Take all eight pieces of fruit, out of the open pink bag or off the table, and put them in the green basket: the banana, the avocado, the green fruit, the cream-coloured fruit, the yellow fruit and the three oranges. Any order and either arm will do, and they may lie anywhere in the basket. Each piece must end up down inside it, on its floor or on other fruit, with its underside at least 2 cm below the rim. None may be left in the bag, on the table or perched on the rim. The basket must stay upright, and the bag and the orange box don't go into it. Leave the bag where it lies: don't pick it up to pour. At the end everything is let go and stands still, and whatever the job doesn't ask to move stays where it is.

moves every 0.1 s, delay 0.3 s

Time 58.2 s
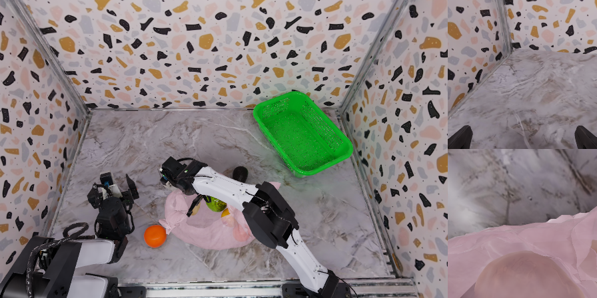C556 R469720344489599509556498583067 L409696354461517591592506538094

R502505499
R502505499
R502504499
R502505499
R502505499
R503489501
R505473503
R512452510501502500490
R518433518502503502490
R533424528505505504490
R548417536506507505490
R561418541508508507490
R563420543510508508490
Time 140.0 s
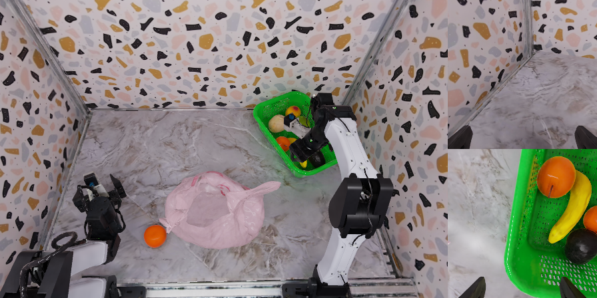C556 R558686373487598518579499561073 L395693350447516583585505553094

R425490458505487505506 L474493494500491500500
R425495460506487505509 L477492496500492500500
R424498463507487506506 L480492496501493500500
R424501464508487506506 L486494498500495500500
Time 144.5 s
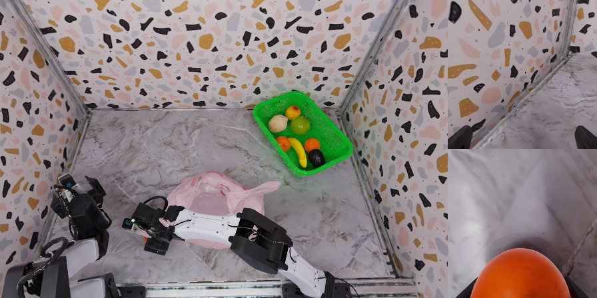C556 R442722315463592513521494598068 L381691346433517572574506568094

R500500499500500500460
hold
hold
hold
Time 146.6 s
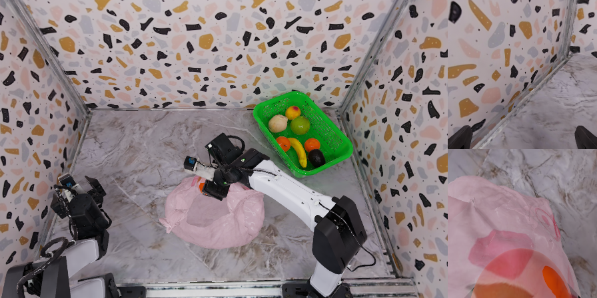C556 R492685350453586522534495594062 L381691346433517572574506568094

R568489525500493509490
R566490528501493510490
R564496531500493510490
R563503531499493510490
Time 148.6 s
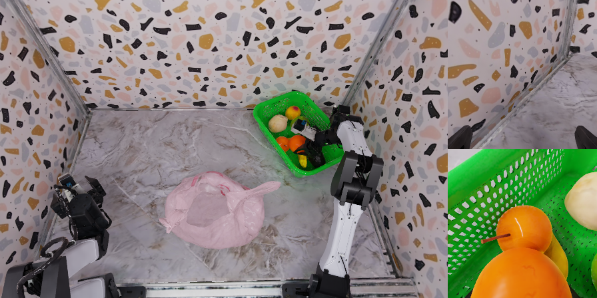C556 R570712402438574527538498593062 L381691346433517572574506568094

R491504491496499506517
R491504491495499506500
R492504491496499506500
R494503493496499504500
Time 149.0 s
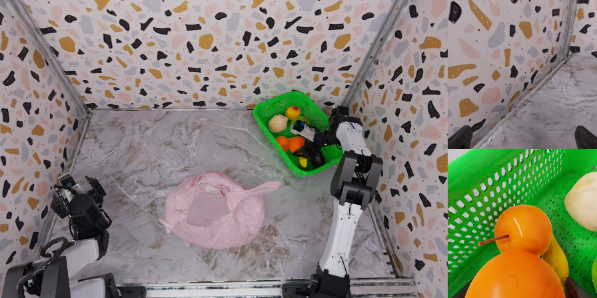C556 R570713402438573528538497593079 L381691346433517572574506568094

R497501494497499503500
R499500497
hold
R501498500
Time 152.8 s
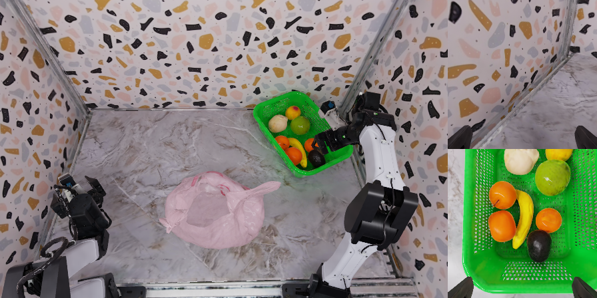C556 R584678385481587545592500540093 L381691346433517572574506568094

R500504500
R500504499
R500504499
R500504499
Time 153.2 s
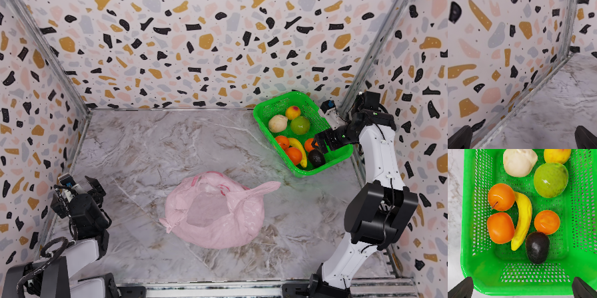C556 R584678385481587546592499540093 L381691346433517572574506568094

R500504499
R500504499
R500503500
R500502500
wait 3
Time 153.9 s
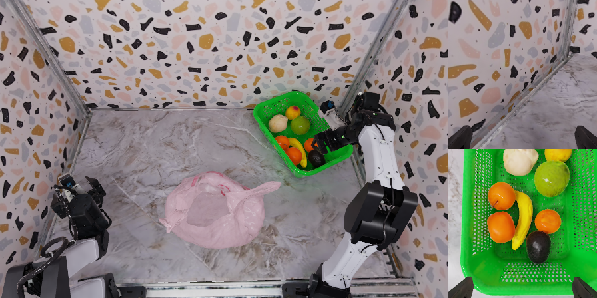C556 R584679385481587545592500540093 L381691346433517572574506568094

hold
hold
hold
hold
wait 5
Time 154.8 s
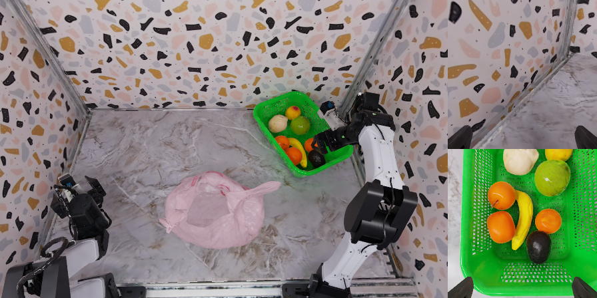C556 R584679385481587545592500540093 L381691346433517572574506568094

hold
hold
hold
hold
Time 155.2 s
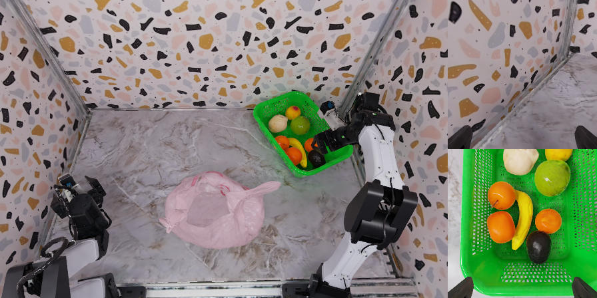C556 R584679385481587545592500540093 L381691346433517572574506568094

done
